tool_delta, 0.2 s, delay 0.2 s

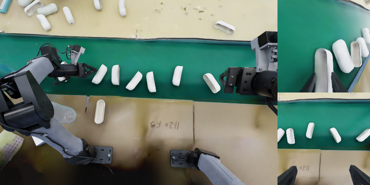R 295 399 156, 1 88 48, 100 0 -3, 92. L -232 667 304, 72 62 31, 69 -62 -36, 28. Camera 702, 0 96 27, 100 0 0

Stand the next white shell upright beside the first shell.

R500500500 L483507525504504500501
